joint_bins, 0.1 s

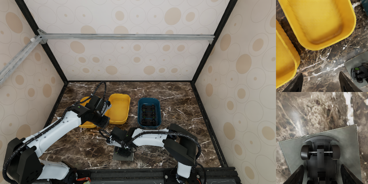R joints 65 104 62 -35 -2 -10, 147 27 19, 6 24 -97, 97 -25 0, 63. L joints -30 81 63 -50 -1 0, 280 147 133, 33 -18 -92, -49 -87 0, 62. Camera -116 -44 866, 65 -2 -76, -2 -100 2

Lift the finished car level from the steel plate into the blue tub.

128 128 128 129 128 128 176 128 128 128 128 128 128 172
